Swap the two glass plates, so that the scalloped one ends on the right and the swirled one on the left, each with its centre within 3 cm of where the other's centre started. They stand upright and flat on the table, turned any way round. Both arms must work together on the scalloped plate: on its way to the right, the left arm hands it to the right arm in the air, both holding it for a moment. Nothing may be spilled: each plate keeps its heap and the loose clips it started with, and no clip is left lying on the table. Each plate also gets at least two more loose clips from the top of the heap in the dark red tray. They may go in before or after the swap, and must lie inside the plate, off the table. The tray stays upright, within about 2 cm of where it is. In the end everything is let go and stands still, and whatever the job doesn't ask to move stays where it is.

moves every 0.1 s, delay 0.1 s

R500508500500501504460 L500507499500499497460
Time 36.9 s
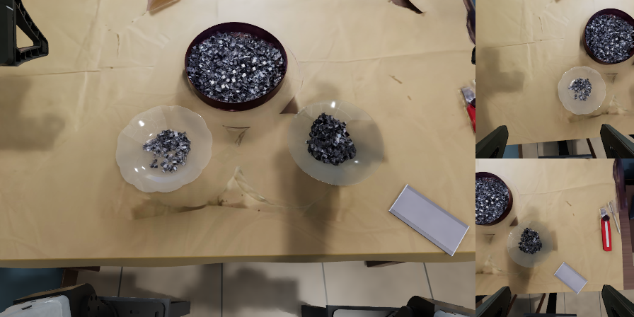C566 R569558308500587549600502498092 L434559313504589546600498496092

R500516501499501507460 L501515498499498493460
R498527501500502514481 L503526496500496487481
R496532501501503519500 L505530494501494482500
R493536500501503523500 L508532492502493478500
R491535501502502524500 L510532493502493476500
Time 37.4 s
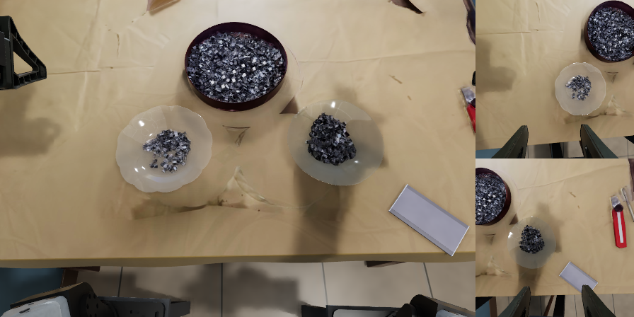C566 R571570308491588546599514492053 L433571312510590543599488502053

R490521501503501519500 L510521495502496481500
R489520501503501519500 L511520496502496481500
R491524503504501521500 L510523497504495480500
R492520502503501518500 L509518496503495482500
R491523503502501519500 L510520495502495481500
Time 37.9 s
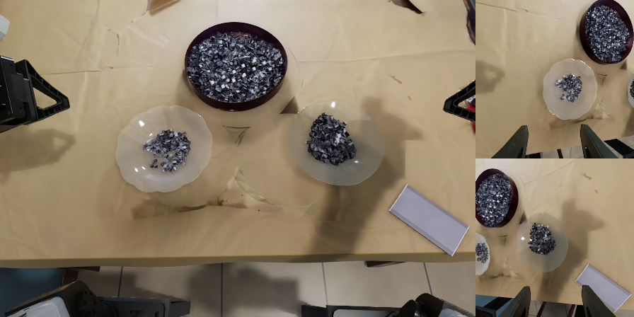C566 R571585308473585545592537486053 L434586310526586543594466511053

R492527505503501521500 L510522498503494479500
R493524503501501518500 L509518497502495482500
R493525503501501519500 L509520497502495481500
R494526506503502520500 L508523499503494480500
R495522504503502518500 L508520498502495482500
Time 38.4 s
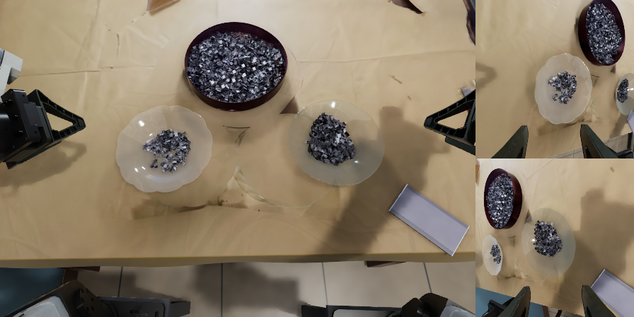C566 R570598308457578546581555482053 L435598308539580546584449518053

R493524503502502520500 L509523497501495480500
R494523505504502519500 L507523499502495480500
R495521504503501518500 L507521498501495481500
R494518502502501517500 L507517499501496482500
R496513505504501514500 L506512501503496484500
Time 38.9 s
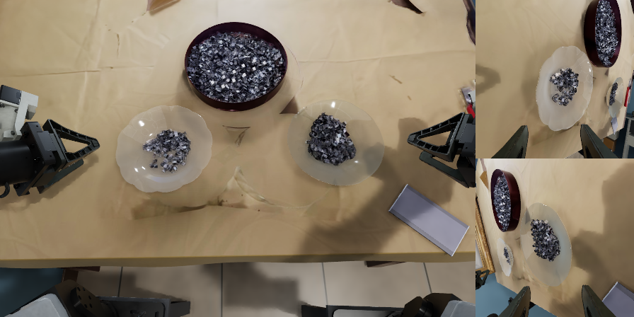C566 R569611308443568546566571476053 L436610305551572548571434525053

R497512505504501513500 L506512500502496485500
R497510504504501512500 L506509500502497487500
R498506504504501509500 L505505501503497489500
R498504504504501508500 L503503501503497491500
R498503504504501507500 L503503501502498491500
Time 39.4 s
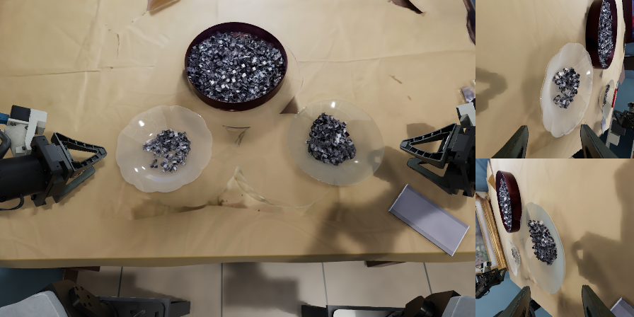C566 R569618309436561547556579474053 L437617305557565550561426527053

R499504503504501507500 L503503501502498491500
R499504503504501507500 L503503501502498492500
R499504503503501507500 L503503501503498492500
R499502503503501506500 L502501502503498493500
R499499503504501504500 L502498502502498494500
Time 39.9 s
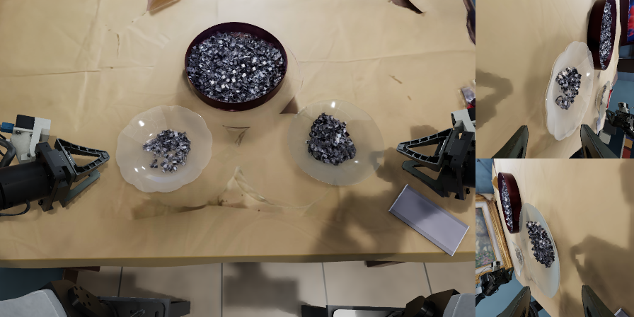C566 R568621309433556548550582474053 L438620304560562551555422529053

R500497503504501503500 L502495502503499496500
R500496503504500503500 L501495503503499496500
R500496503503500502500 L501495503503499496500
R500496503503500502500 L501495502503499497500
R500496502503501502500 L501496502502499497500
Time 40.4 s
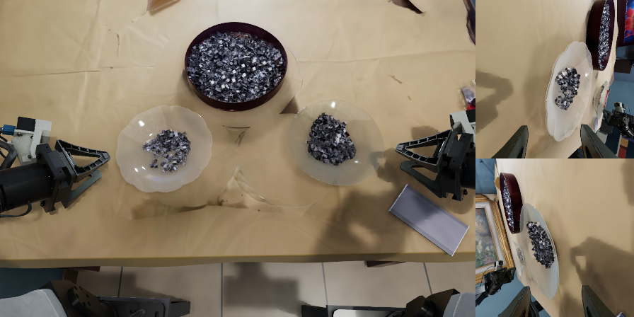C566 R568621309432555549549583475053 L438621304561560552553420529053

R500497502 L501498501
hold
hold
hold
hold
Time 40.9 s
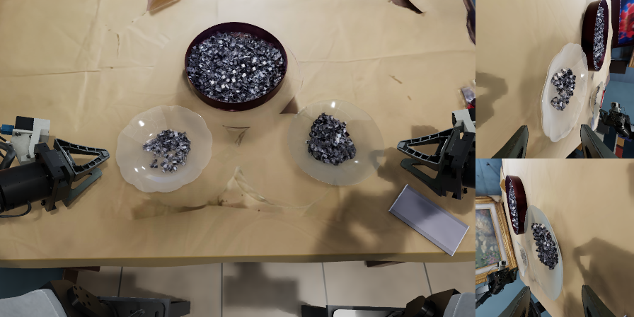C566 R568620310431552551547585476053 L438620305562557553551419528053

hold
hold
R496498501498498500500 L503499502498503500500
R491495503498495501500 L506497504497505499500
R489498506497494501500 L508499507496507499500
R487500510498492501500 L508501511497510500500
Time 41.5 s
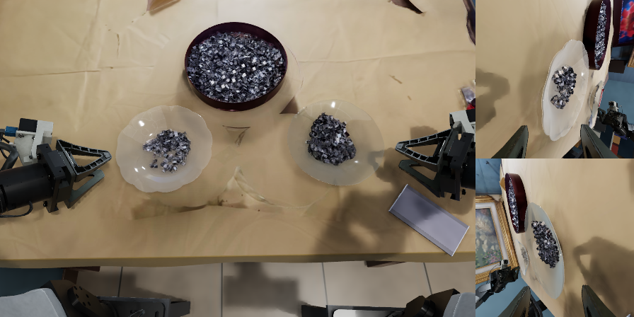C566 R567620309430552549546585475053 L440620305565557550549418530053

R488504511498492500500 L509505511497510500500
R488506511498492500500 L508509510497510500500
R490508510499493500500 L507510509499509501500
R493509510499494500500 L506512509500509502500
R495510509500495499491 L505511507501508502491
